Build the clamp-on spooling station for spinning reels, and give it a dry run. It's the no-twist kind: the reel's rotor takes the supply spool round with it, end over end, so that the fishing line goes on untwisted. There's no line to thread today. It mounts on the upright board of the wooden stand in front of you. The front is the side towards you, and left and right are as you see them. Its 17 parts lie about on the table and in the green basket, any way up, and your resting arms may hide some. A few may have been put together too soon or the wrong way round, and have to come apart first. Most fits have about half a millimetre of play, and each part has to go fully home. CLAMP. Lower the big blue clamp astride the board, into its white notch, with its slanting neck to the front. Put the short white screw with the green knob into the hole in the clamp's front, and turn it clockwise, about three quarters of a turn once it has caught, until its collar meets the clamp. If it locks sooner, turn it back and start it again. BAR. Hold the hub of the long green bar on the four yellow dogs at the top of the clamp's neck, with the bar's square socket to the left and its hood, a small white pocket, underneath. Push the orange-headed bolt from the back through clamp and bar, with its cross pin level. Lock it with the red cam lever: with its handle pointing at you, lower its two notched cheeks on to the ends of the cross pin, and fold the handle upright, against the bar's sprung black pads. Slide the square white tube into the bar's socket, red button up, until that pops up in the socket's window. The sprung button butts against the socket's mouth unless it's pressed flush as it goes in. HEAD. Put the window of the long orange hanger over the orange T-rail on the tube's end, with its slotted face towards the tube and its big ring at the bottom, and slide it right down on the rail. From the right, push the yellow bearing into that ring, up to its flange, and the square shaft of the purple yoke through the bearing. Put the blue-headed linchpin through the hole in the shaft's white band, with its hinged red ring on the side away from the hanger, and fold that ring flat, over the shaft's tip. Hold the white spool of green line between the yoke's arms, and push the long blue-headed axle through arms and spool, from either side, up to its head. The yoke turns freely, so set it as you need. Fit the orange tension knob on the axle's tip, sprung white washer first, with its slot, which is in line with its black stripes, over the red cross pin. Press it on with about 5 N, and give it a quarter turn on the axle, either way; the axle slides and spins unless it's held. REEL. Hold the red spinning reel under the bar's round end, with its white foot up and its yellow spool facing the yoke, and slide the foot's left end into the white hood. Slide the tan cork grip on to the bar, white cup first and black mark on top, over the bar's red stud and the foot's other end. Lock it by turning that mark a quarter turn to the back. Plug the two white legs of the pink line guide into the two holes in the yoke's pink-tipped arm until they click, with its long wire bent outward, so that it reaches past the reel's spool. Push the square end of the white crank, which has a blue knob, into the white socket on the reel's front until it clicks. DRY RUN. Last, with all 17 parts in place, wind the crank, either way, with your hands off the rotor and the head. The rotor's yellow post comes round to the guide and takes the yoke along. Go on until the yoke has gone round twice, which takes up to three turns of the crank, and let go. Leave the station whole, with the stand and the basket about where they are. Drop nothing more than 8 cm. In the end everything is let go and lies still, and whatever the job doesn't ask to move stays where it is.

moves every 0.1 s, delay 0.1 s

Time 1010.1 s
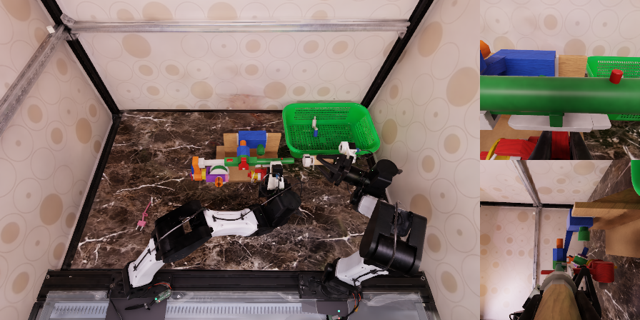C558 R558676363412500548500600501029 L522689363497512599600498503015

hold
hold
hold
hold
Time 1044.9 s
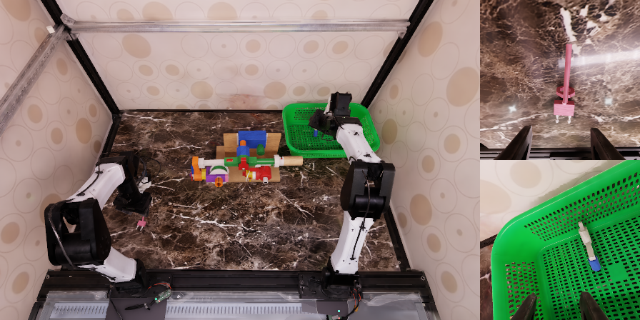C558 R572696422490571570591535478038 L406716330495598480599502484052

R519512530521490475500 L501499494495500498500
R518512528520491475500 L501501494496500498500
R516515524517492477500 L502501496
R515517521516493479500 L501501498
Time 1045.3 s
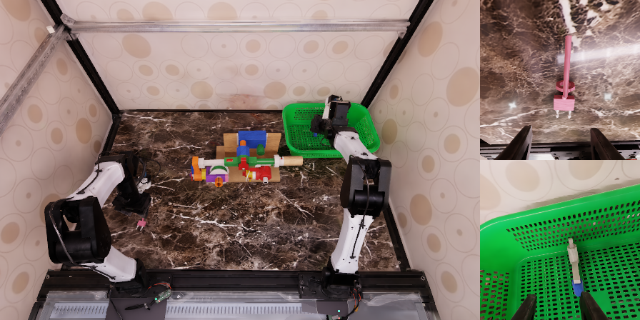C558 R576703426496564577598518490038 L406715329495597476599500483052

R512520516512495484500
R509519513510497488500
R507515512508498491500
R504512511507498493500
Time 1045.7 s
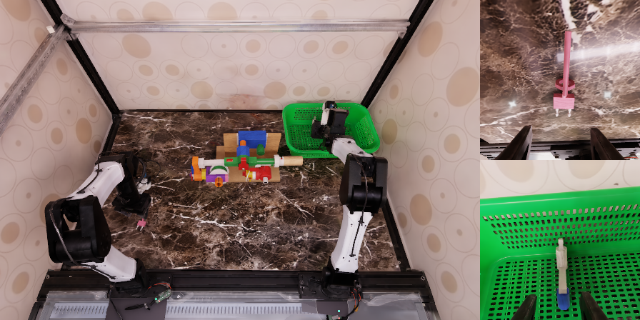C558 R579711428499560580600506496038 L406716328496597475599500483052

R503511511507499495500
R503512510506499496500
R502513508505500496500
R502513508504500497500
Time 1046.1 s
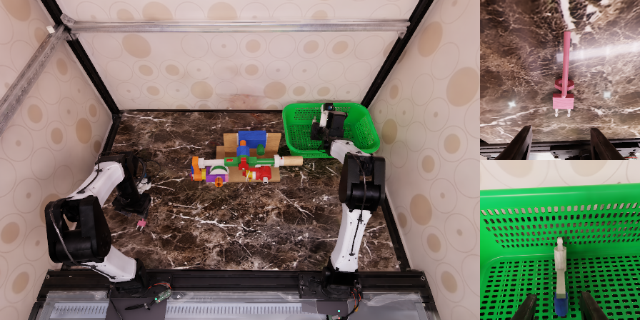C558 R579713429500559581600504497038 L406716328496597475599500483052

R501512507504500497500
R501512507504499497500
R501509507504499497500
R501507507504499497500
